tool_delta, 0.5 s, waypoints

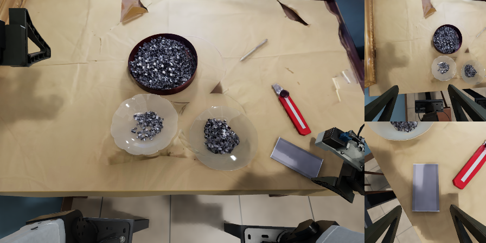R 327 504 109, -44 86 27, 52 0 85, 92. L -256 240 223, 4 89 46, 100 -2 -5, 92. Camera 549, -2 92 40, 100 2 0

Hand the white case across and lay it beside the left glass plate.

R485499528500502501500
